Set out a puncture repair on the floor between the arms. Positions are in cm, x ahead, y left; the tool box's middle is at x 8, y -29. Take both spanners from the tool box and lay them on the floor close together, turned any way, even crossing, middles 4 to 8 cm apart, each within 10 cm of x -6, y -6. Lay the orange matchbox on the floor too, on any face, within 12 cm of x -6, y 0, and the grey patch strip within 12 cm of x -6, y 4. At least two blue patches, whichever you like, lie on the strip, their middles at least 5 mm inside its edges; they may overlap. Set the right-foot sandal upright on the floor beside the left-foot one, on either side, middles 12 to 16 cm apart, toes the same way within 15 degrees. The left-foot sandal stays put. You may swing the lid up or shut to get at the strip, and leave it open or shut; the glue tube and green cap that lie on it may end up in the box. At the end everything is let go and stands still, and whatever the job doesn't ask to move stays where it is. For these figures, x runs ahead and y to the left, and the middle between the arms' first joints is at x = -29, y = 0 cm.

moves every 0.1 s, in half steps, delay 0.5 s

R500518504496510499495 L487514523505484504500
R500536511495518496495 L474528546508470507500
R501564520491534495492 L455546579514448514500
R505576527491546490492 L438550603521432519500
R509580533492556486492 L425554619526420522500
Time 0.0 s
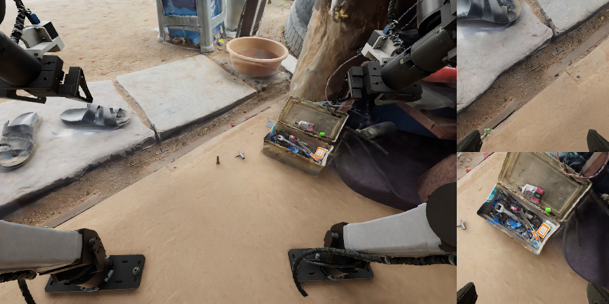C548 R577560347497588547600502503092 L415562337499589545600498506094

R515584540493562485492 L418552627531414526500
R519590541493566485492 L414546628534410528500
R521592542493568485492 L412542625536408529500
R520588537494568483492 L412540621536408529500
R519584535496568483492 L413536617537408531500
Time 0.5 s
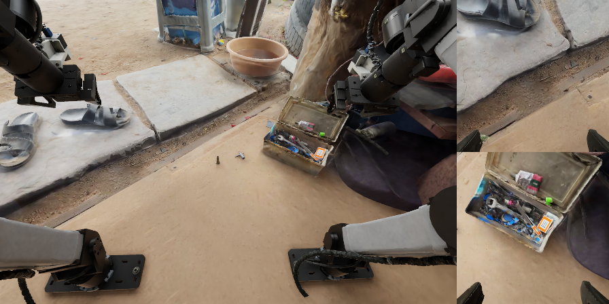C548 R575573348506592538599498489080 L409573349482588545595504530094

R520572527497556484492 L415524618539408532500
R522560521499544487492 L417520612540408534500
R524548515502530488492 L420524598537410533500
R523544513504518491492 L426532577530412533500
R524546509503510493492 L434536550519436524500
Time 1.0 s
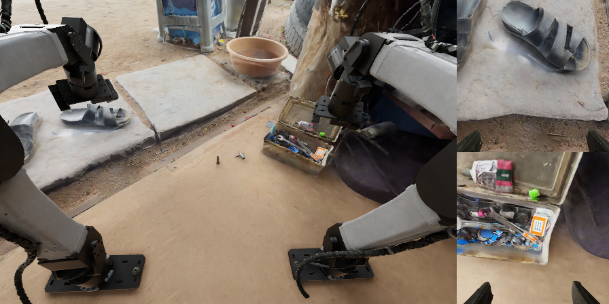C548 R576595355526594520587486453064 L395591376445576533563513576094

R526548512502506494492 L439538526506460517500
R527544512502506494492 L447534504496478511500
R527540512500504494494 L447524504494486511500
R520526510500502494500 L456514496495490509500
R515514506500500494500 L472510489493494508500
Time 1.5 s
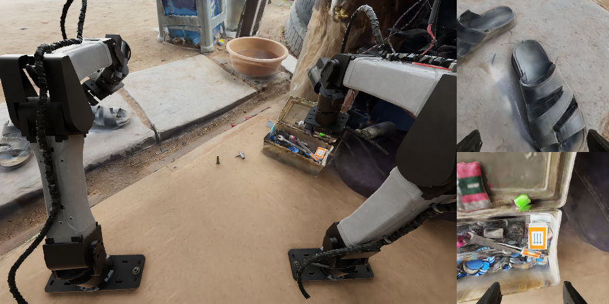C548 R577604358531594516580484442050 L383600400424562518522499598094

R513508500498500493500 L483504487491496507500
R512506496498500495500 L490502488493496508500
R513506494496500494500 L490502488491496507500
R511506493496502494500 L490502488491496507500
R511506493496502494500 L490502488491498507500
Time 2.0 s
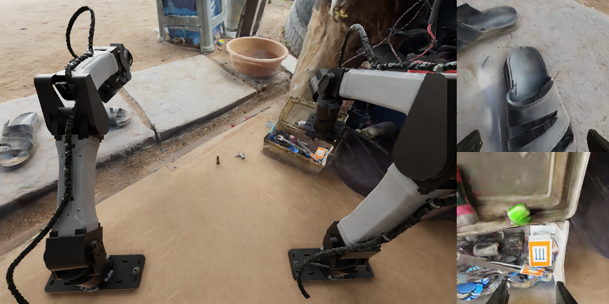C548 R580610360531593517578485440041 L377606403421560513514498599094

R511506493496502494500 L490502488491498507500
R511506493496502494500 L490504488491496507500
R511506493496502494500 L490502488491496507500
R511506493496502494500 L490502488491498507500
R511506493496502494500 L490504488491498507500
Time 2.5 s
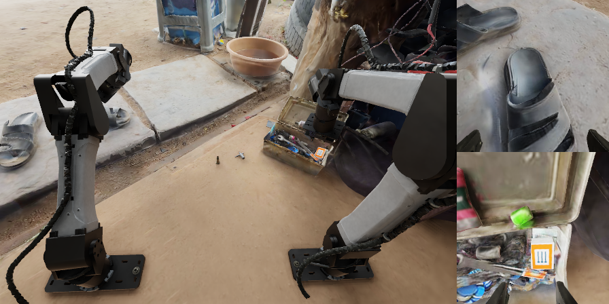C548 R580610360531593518579485440041 L377606403421560513514498599094

R511506493496502494500 L490504486491498507500
R511506493496500494500 L490504486491496507500
R509504493 L490500486491496507500
R507502494 L490496488491498507500
R505500498 L490496488492498505500
R503500497 L490496488493498506500
R503500497 L490496488493498506500
R513510505 L483508489493494506500
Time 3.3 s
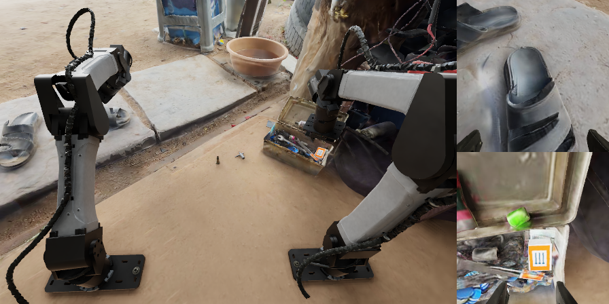C548 R581611360533593517578483440041 L377606403421560513514498599094

R524518511 L475518493495492507500
R529526515 L468528494498490506500
R526528516 L463538495500488506500
R514526514 L461540496502488505500
R507526511 L462540499502488505500
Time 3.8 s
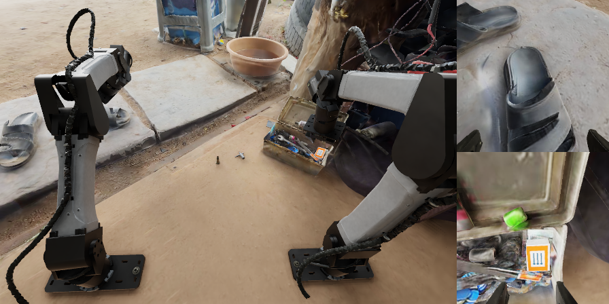C548 R581611360534593516578483440041 L377607403421560513514498599094

R502518507 L465540497502488505500
R500510506 L467544496500488504500
R500502506 L476528495499490504500
R499500504 L481512495500494506500
L485500494500494506500
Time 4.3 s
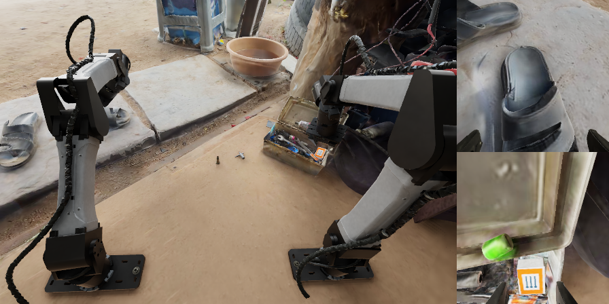C548 R586616362534593515577481439041 L373611404421560512511495599094

L486498491498496506500
L487494489496496505500
L487496489496496505500
L488496487494496504500
L488496487496496505500
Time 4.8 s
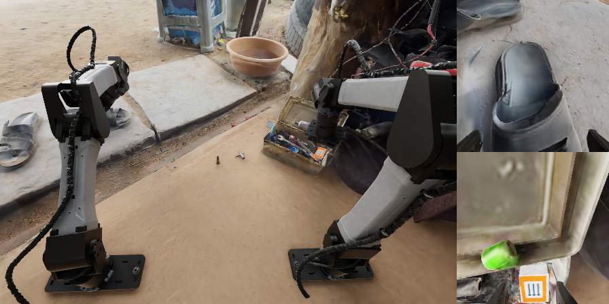C548 R586617362534593516578481440041 L370617405420560510508493599094

L488496487496496505500
L488496487496496505500
L488494487494496504500
L489494485494496504500
L489494485494496504500
L490494488494496504500
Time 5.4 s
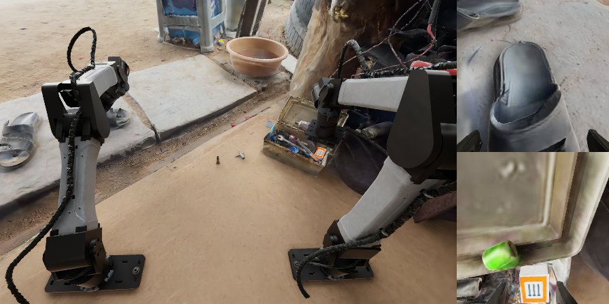C548 R586617362534593516578481440041 L370618405420559511508492599094

L490494488494496504500
R500506500 L485504488494496504500
R503514499 L481514493496496505500
R503520499 L479524494496496505500
R502522501 L476534495496496505500
R503522499 L476544495492496504500
R504522500 L479552494490498503500
R505516498 L483544494490498503500
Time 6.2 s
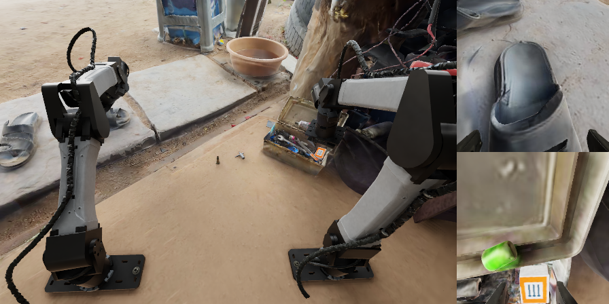C548 R586619362534593516578482440041 L369617405420559511507492599094

R505510498 L488526493492500504500
R504506495 L491516495492500504500
R504504495 L492514493492500504500
R504504495496502499495 L492510493494498504495
R504504495496502499495 L492510493492498504495
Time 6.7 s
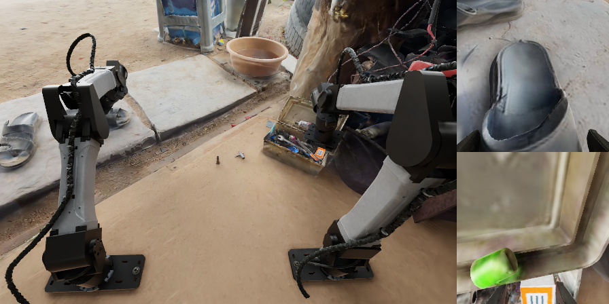C548 R586622362533593517578483440041 L367622406420559510506492599094

R504504495496502499490 L492512493492498504490
R501502496498500499490 L494510493495498502490
R501502496498500499490 L494510493495500502495
R501502496498500499490 L494512493495500502495
R501502496498500499490 L494512493495500502495
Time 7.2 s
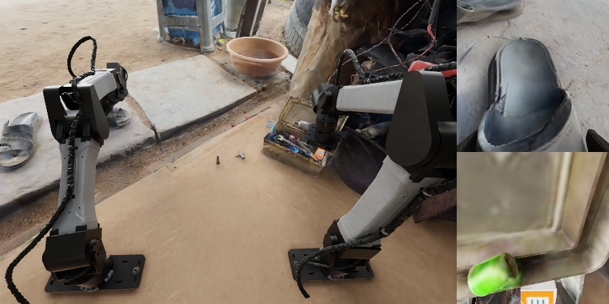C548 R586622362533593517578483440035 L367623406420559510506492600090

R504502495497502497490 L494512493495498502505
R504502495497502497495 L494510493493498502500
R504502495497502497495 L494510493493500502500
R504502495497500497495 L494510493495500502500
R504502495497500497505 L494512493495500502500
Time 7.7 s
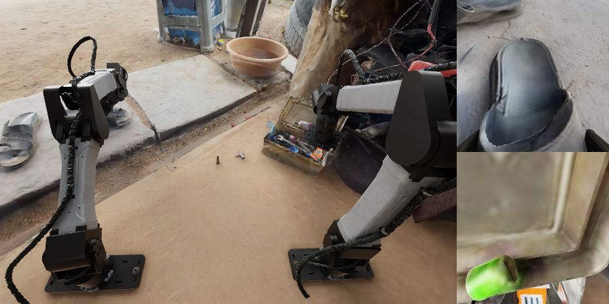C548 R586622362533593517578483440024 L367623406419559510506492600090

R503488499 L494500493495500502500
R503476503 L494486493493500502500
R502460505 L495474490493500502500
R500442511 L496462488493500502500
R495432509 L498450482
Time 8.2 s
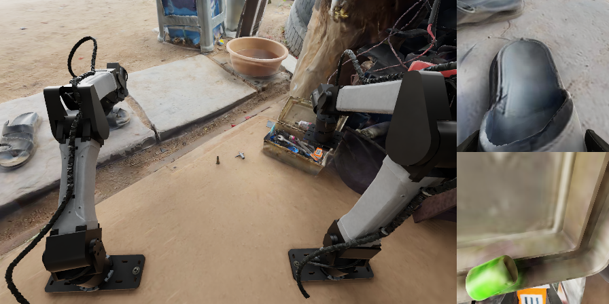C548 R586622362533593517578483440024 L367623406419558509506492600090

R490426505 L501434479
R479416488 L505420474
R470402478 L508406469
R469402475505502498500 L507400475505498504500
R475412476507504498500 L507404481507498505500
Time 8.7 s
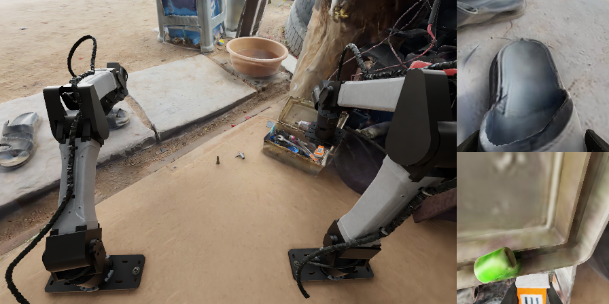C548 R586617363533593515578482440024 L367623404420559508506495600090

R488440481505504498500 L505424487507498505500
R494460487 L502442488505498504500
R498470495 L500452489505498504500
R499470502507502498500 L499452491505498504500
R498468506510502497500 L500448494507498505500
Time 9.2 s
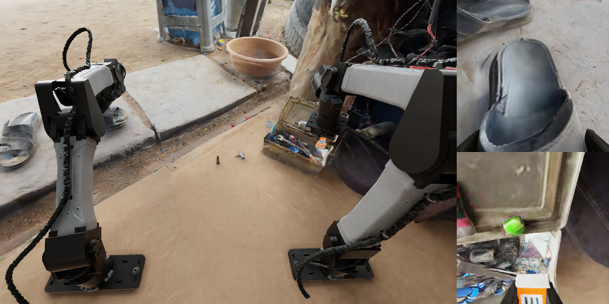C548 R581605360533593515579482441024 L368615400420560506506497600090

R497468507510502497500 L500444496509498505500
R498468510510502497500 L500444496509498505500
R498468510511502498500 L500444496509498505500
R498468510511500498500 L499444497509498505500
R498470510510500497500 L499444497509498505500
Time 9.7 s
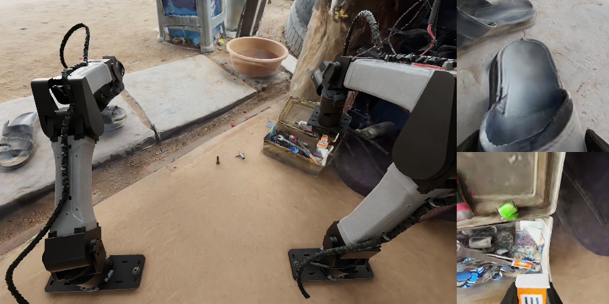C548 R581604358533594512578480441024 L368615400420560506506499600090

R498470510510500497500 L499448497507498505500
R496470509510500497500 L499456497505498504500
R498470510510500497500 L499462497505498504500
R498470510510500497500 L498460499507500505500
R498470510510500497500 L497460501507500505500
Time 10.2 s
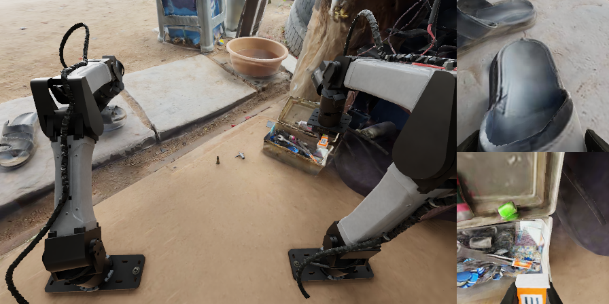C548 R581604358533594512578480440024 L368614399420560506506498600090

R498470510510500497500 L497460501507500505500
R498470510510500497500 L497462501507498505500
R497474507509500499500 L497462501507498505500
R499480504507502498500 L497462503507500505500
R499488502 L497462501507500505500
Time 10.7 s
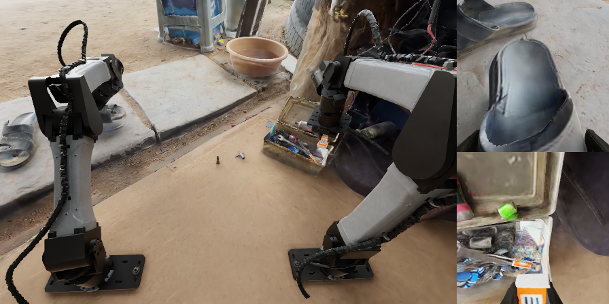C548 R581604358533594512578480440024 L368613399420560506506498600090

R500494500 L497462501507500505500
L499462502507500505500
L499464504507500505500
L497464503507498505500
L497464501507498505500
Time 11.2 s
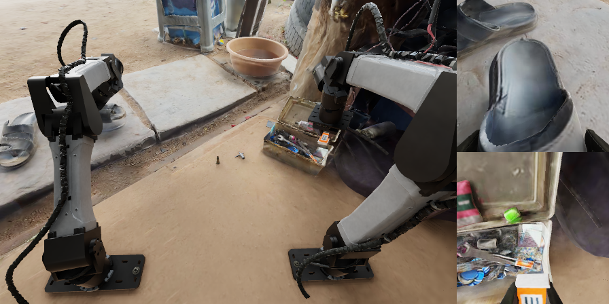C548 R581601359534593515578481440024 L368613399420560506506498600090

R473502488497486501500 L497460503507514505500
R448508474494474504500 L496456505507530505500
R415516453488456504500 L496448509507544505500
R396530435481444506500 L493432529515554506500
R384538427476436508500 L485428539519558505500
R381542423473434509500 L481436538518560504500
R382542421472434511500 L480446537517564506500
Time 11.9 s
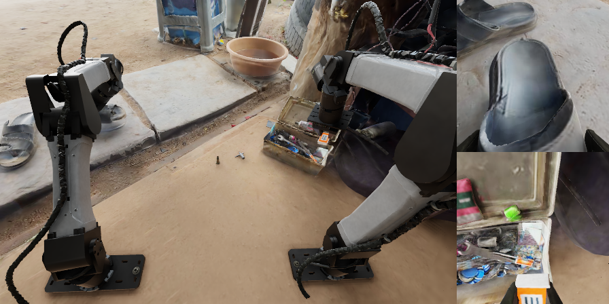C548 R576600357533593518581482445024 L369615396422562509513502599090

R380542421472434511500 L482450536515566506500
R381542419472434511500 L473454526517566506500
R381542419471434508500 L463454520519568505500
R383542418471434508500 L450458507519568505500
R385542418469434508500 L442460502521570508500
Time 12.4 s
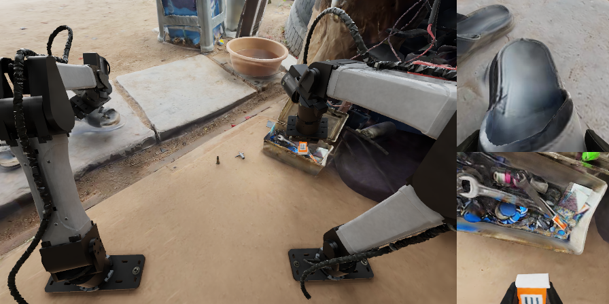C548 R555603347524595521596480480024 L368611395430563532541499591090

R388548417468436505500 L442462500522572508500
R385548420468436505500 L447462499522574508500
R379542425472434507500 L459464508522574510500
R375534429473434509500 L467466515524574511500
R384538433473436509500 L484478526522560510500
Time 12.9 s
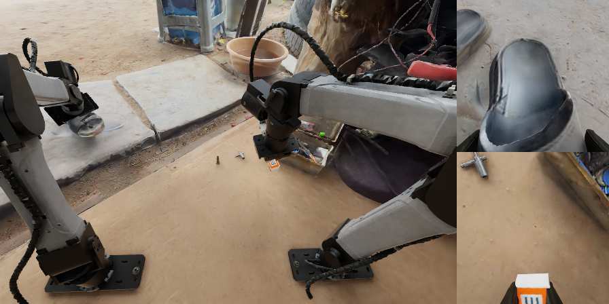C548 R530606333511598519595485526024 L359614389448567553569496573090

R393544438473436509500 L493492536520544510500
R415562449478456507500 L496502544517530511500
R429574456483474504500 L496506545517520511500
R449580466488488504500 L492504544517516511500
R460584474490494505500 L490506543518512509500
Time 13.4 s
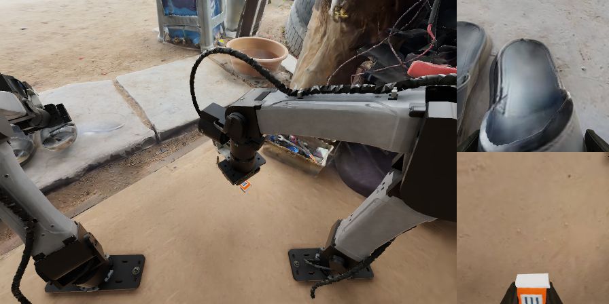C548 R507613319504600508575491565024 L347616381469566569588492547090

R477578481490498503500 L492512540516512508500
R491576484489500500500 L492518538514510508500
R497558486489500500500 L494512532512510507500
R499542485489500500500 L498506529511510504500
R502530484489500500500 L499504525509510504500
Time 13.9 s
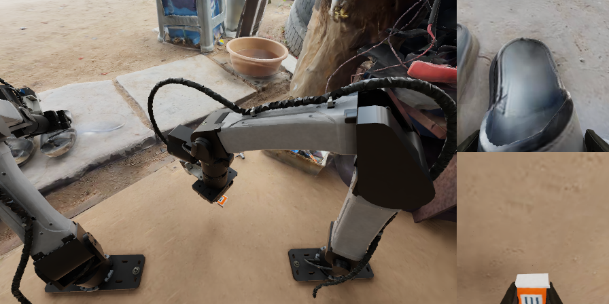C548 R494623312501600504561496579024 L346621383474564572591492540090

R504528482490500498500 L499504525509510504500
R507528481489500496500 L499504525509510504500
R509528482489500496500 L499504525509510504500
R510528480489500496500 L501504526509510504500
R509528482489500496500 L499504525509510504500
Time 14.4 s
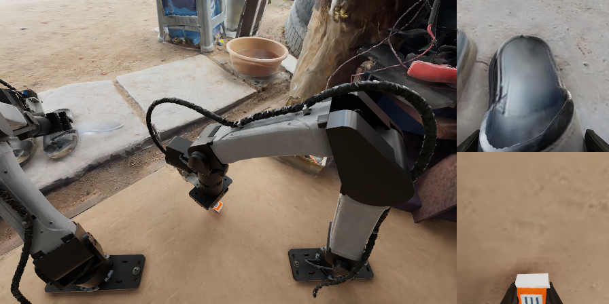C548 R492629313500600504561497579024 L345623384473562574592493539089

R510528480489500496500 L500504522507508503500
R510528480489500496500 L501504520506508502500
R509528482489500496500 L502504518506508502500
R509528482489500496500 L502504518506508502500
R509528482489498496500 L502504518506508502500
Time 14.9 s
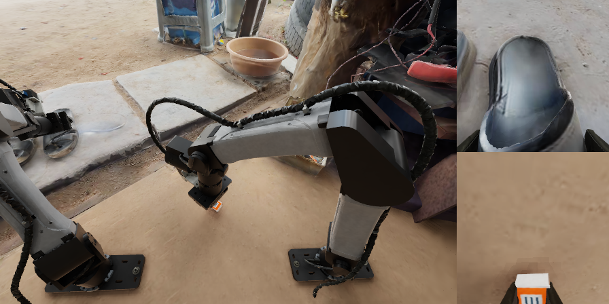C548 R492629313499600504561497579024 L345623385474561575592493539089

R511528483489498496500 L502504518506508502500
R511528483489498496500 L502504518506508502500
R509528482489498496500 L503504516504506501500
R511528483489498496500 L503504510
R511528483489498496500 L504504506
R511528481489498496500 L505504504
R511528481489498496500 L505504504
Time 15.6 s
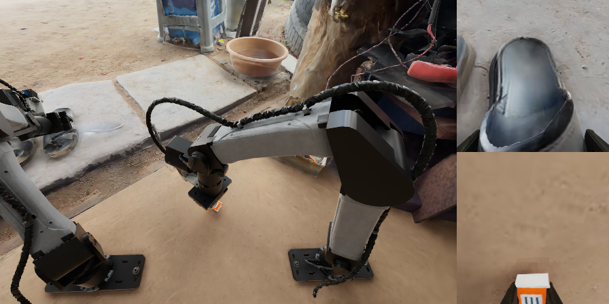C548 R492629313499600504562497579024 L345623386474559576593493537089

R511528481489498496500 L505504504
R511528483489498496500 L505504504
R509528482489498496500 L506504502
R508524484491500496500 L506504502
R508520486491500496500 L504504500
R507520488491500496500 L506504500
R507520488493500497500 L506504500
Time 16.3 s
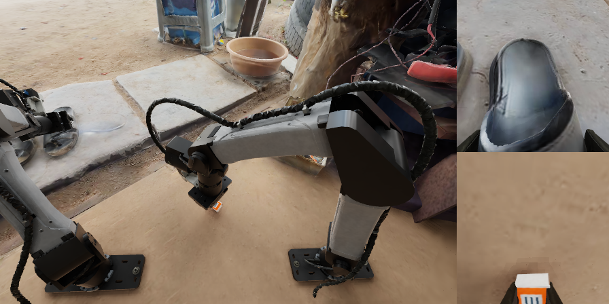C548 R492629312499600504562498579024 L345623387475558577593493536089

R507520488493500497500 L504504500
R507520488493498497500 L504504500
R509518488493498495500 L504504500
R509518488493500495500 L506504500
R507518488493500497500 L506504500
R507518488493500497500 L504504500
R507518488493500497500 L504504500
R509518488493498495500 L504504500
R510524485493500495500 L507498498498502499514
R514532480493500497500 L508492496499502497505
R514530480493500497500 L511470489
R510524485493500497500 L510448480
R504512489493500497514 L512426473
R506504489493500497500 L515404465
R503496493493500497514 L519384456
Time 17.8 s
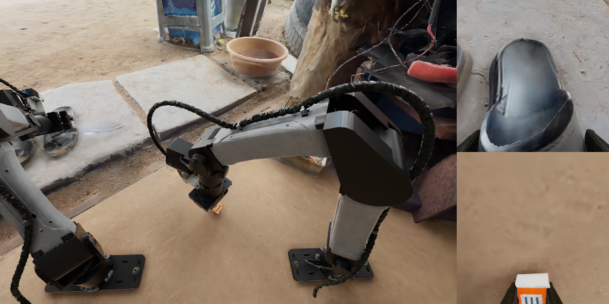C548 R492631311499600503561498579024 L345623387475558577593493535093

R500490494493500497505 L520376448
R500466496494500498500 L525374434
R500448496494500500500 L527382423496496499500
R511434498494500500500 L523406423495494496500
R523422502494502500500 L519432428493494495500
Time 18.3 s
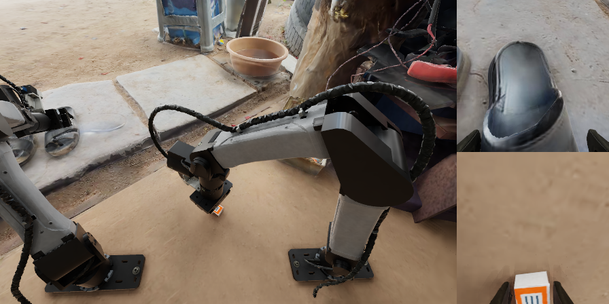C548 R493632311500600503561498579039 L347615386477559578594492533093

R558432517496506500500 L513470443492494493500
R589448536496510499500 L508492456490494492500
R618466549497512497500 L504498465491494495500
R633480550496512494500 L503492469495494496500
R634484548496508494495 L500488470496494499500
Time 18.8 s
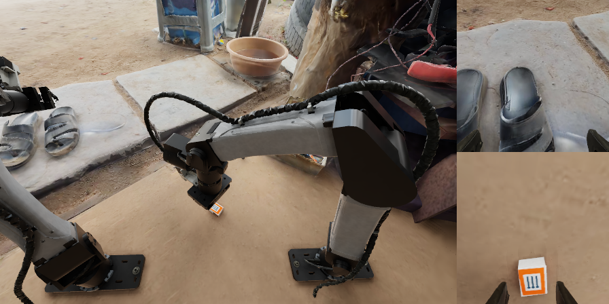C548 R493622312499600503562498579042 L352591378477555580595494532093

R628484550497506497495 L500486472498494499500
R625482549499506497494 L500486472498494499500
R625484549499504497500 L498486471498494499500
R624486546500504496500 L500486472498494499500
R624486546500502496500 L500486472498494499500
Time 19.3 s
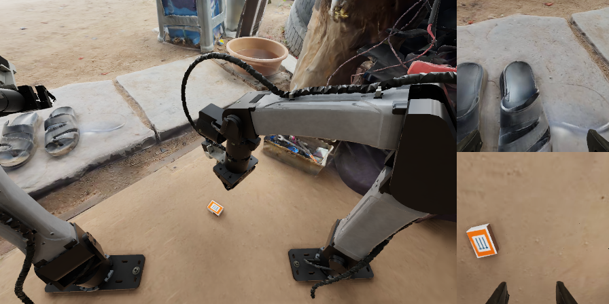C548 R514613324498600504572499569038 L353592377478558578594492532093

R622486546497502497500 L500486472498494499500
R621484548498502499500 L500486472498494499500
R617480553500502500495 L500486472498494499500
R610476559502500501495 L498486476
R599488554499500502494 L498490482
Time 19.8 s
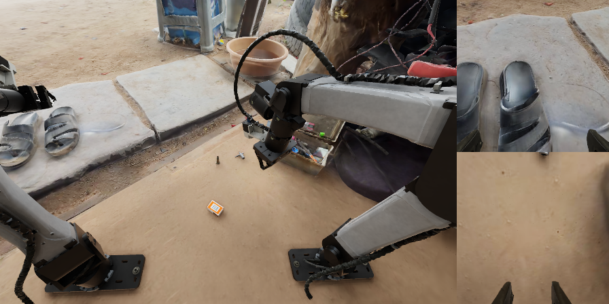C548 R537609337499600507580497561034 L353592377478558578594492532093

R591502549497498501500 L497498490
R576522537495494502500 L498506493
R566532535497492503500 L498508493
R550538532499490504500 L498506495
R540536534500490504500 L498506495
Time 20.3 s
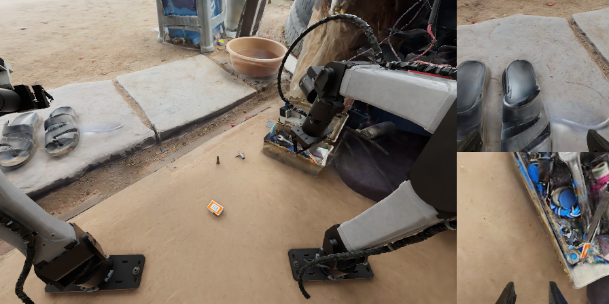C548 R563605349501600510585494552028 L353590374477558578594492533093

R520524527502492505500 L498506495
R507514520504494506500 L498506495
R499506515504494506500 L498504495
R496504511502496505500 L498504495
R495504507502496507500 L498504495
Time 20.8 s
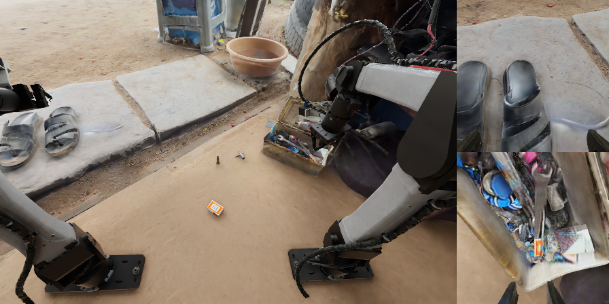C548 R578611354503600505586495551027 L353590374477558578594492533093

R495504507500498506500 L498504495
R495504507500498506500 L498504495
R495504507500498506500 L498504495
R495504507500498506500 L497504497
R495504507500498506500 L497500497
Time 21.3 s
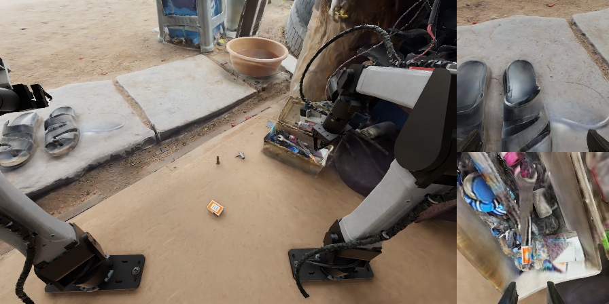C548 R579611355503600507585494553027 L353590374477558578594492533093

R495504507500498506500
R495504507500498506500
R496504505
R497504503
hold
hold
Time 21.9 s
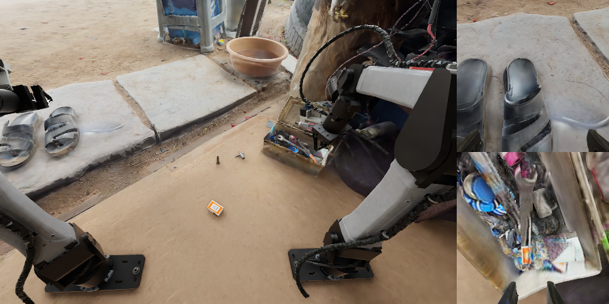C548 R578611356502600507584494553027 L353591374477559578594492534093

hold
hold
hold
R497520501502504501500
R496540500500510500500
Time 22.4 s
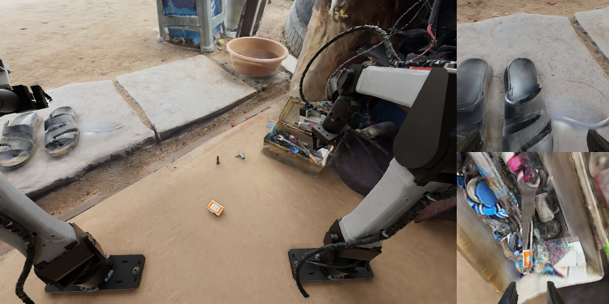C548 R578612356500600507584496554027 L352590373476559577594493534093

R494552498500510500500
R495556492496510499500
R496546494498508499500
R497540497
R496538494
R497540490
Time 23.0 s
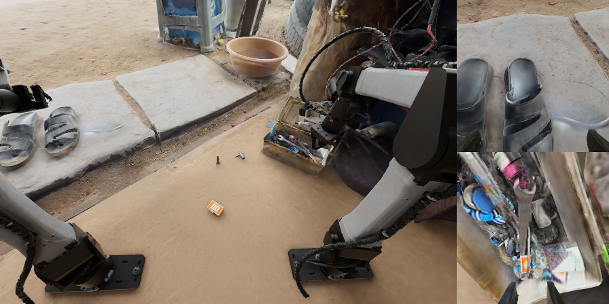C548 R578615357500600508585496552027 L352590373476559577594493534093

R495530490
R495522490
R497514490
R496514488
R495514485496502499495
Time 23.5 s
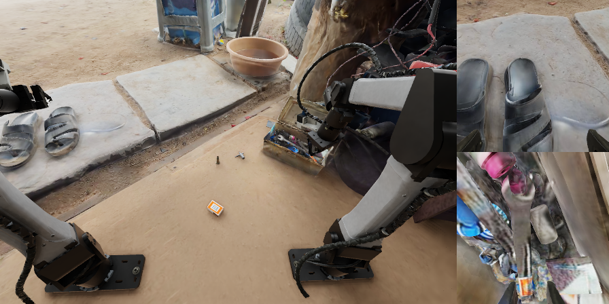C548 R578622357500600508587496550027 L352590373476559577594493534093

R495514485494502500495
R497514484494502498490
R497512486494502498490
R499512487494502498491
R499512487494502498493
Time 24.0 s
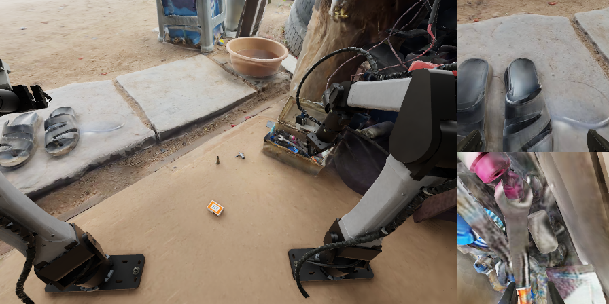C548 R578623358500600509587495550024 L352590373476559577594492534093

R499512487495502496494
R499512487495502496495
R499512487495502496495
R499494487495502496505
R499476487
